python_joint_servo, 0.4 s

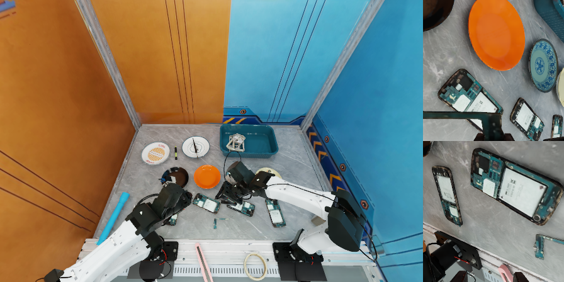R joints 50 87 59 -31 -25 68, 179 24 123, -3 63 -78, -20 -77 -61, 33. L joints -42 37 33 -40 -5 -68, 183 161 149, 61 -40 -68, 24 -73 64, 14. Camera -125 64 874, 65 0 -76, 1 -100 0
right.servo_j([0.874, 1.518, 1.037, -0.549, -0.442, 1.192])
right.gripper.move(0.033)
left.servo_j([-0.730, 0.649, 0.578, -0.694, -0.095, -1.183])
left.gripper.move(0.014)

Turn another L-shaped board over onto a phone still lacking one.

right.servo_j([0.987, 1.616, 1.197, -0.816, -0.281, 1.194])
right.gripper.move(0.031)
left.servo_j([-0.628, 0.821, 0.747, -0.968, -0.116, -1.447])
left.gripper.move(0.007)
